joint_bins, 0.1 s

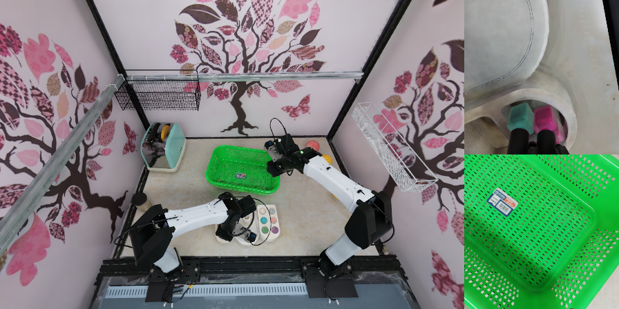R joints 27 94 84 -50 -1 -1, 366 -113 194, 44 24 -86, 47 -88 0, 36. L joints -61 91 61 -63 -1 53, 127 91 74, 1 7 -100, -92 39 2, 14. Camera -132 65 887, 64 0 -76, -1 -100 -1

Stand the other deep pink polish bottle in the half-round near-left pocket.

128 128 128 128 128 128 97 128 128 128 128 128 128 0
